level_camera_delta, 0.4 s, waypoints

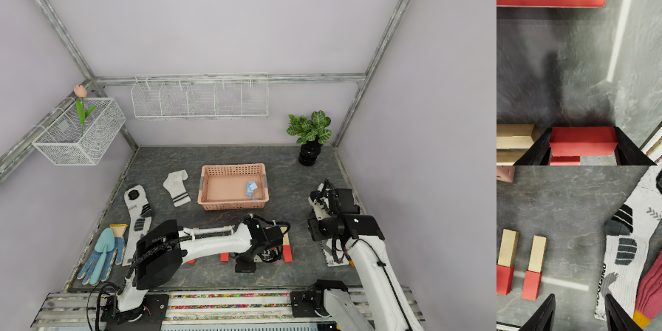R 234 657 262, -8 93 37, 98 0 22, 50. L -22 773 182, -16 99 -2, 2 -2 -100, 58. Camera 790, 0 77 64, 100 0 0

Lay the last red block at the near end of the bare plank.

R500500500500500500499 L500500499499499501512
